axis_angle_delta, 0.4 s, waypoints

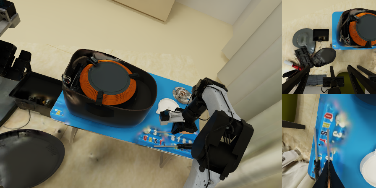R 380 -262 44, -26 16 -95, 94 28 -21, 4. L 276 270 311, 47 -1 -88, -2 -100 0, 95. Camera 2 1 700, 61 -11 -78, 16 -95 26

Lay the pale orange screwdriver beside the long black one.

right position: -0.5 0.0 0.0; rotation: 0.09 0.99 -0.13 0.9; gripper: 0.0
left position: 0.0 0.0 0.0
